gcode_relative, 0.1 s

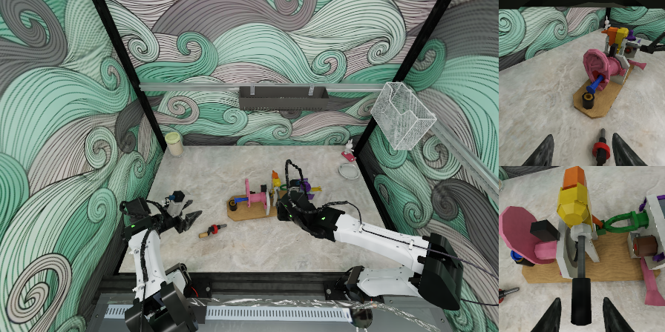R 266 -57 159, 69 28 -67, 13 -95 -27, 40. L 232 273 194, 66 -66 -36, -71 -71 0, 59. Camera -132 66 861, 65 1 -76, 1 -100 0

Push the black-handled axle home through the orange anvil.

T2 G91 G1 X0.0 Y0.0 Z0.0 A0.0 B0.0 C0.0 S59.8
